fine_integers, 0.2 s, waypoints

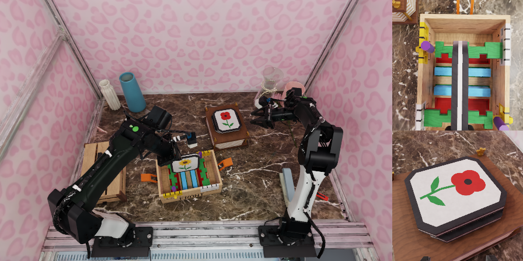R 457 -225 145, 23 85 -47, 97 -24 4, 43. L 226 93 229, 10 -46 -88, -98 -19 -1, 12. Camera -136 20 940, 55 1 -83, -1 -100 -2
45717,-22533,14489,-17688,-14244,-10978,4285,22584,9326,22909,21422,-17812,5459,1195

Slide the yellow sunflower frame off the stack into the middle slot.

45277,-22199,13970,-17622,-13921,-10671,4378,22097,9175,22083,21158,-17696,5560,0
